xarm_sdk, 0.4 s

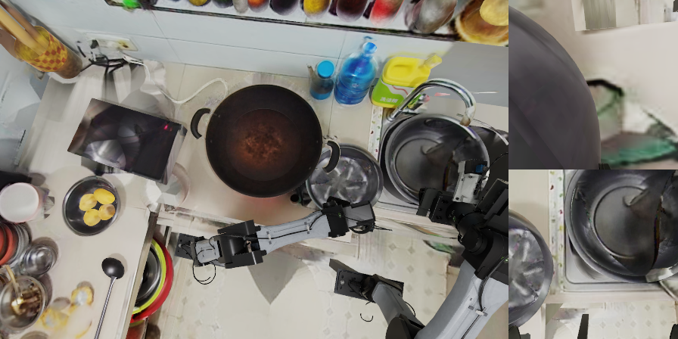R 279 -329 313, 50 -1 -87, 0 -100 1, 92. L 218 -127 62, 22 -13 -97, -97 9 -23, 11. Camera 131 29 1042, 17 13 -98, 20 -97 -10
right.set_servo_cartesian([279.5, -328.6, 313.2, 179.5, -29.7, 0.1])
right.set_gripper_position(850)
left.set_servo_cartesian([217.8, -127.1, 62.0, -166.7, -6.1, -96.9])
left.set_gripper_position(104)

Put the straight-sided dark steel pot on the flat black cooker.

right.set_servo_cartesian([279.6, -328.5, 313.4, 179.5, -29.8, 0.1])
left.set_servo_cartesian([200.3, -135.9, 135.1, -160.4, -11.6, -103.7])
left.set_gripper_position(0)
